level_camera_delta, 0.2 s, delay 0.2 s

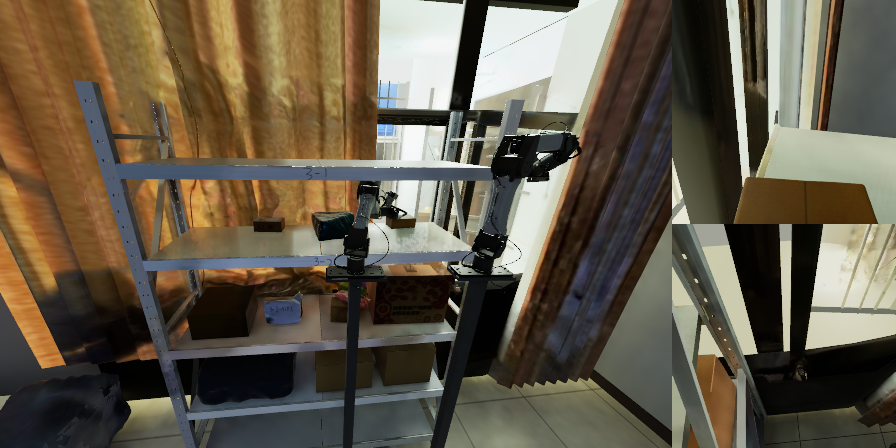R 803 139 1035, -2 56 83, 100 2 2, 92. L 377 363 1290, 96 6 26, 26 -3 -97, 92. Camera 449, 0 33 95, 100 -1 0

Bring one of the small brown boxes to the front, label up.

R500500500 L491495495501504501500
